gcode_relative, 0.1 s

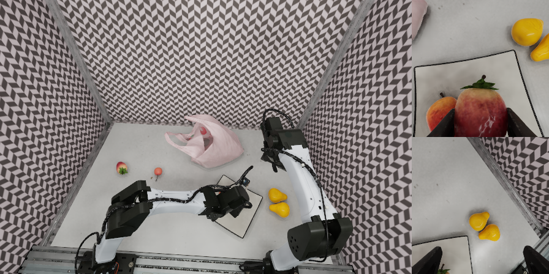R 317 -336 262, 29 -46 -84, -61 -77 21, 91. L 245 -177 94, 54 -45 -72, -65 -76 -2, 52. Camera -116 -48 881, 66 2 -75, 5 -100 2

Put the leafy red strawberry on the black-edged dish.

T1 G91 G1 X0.0 Y0.0 Z0.0 A0.0 B0.0 C0.0 S92.4
T2 G91 G1 X1.9 Y-4.3 Z-15.9 A0.2 B-0.1 C-0.1 S11.3
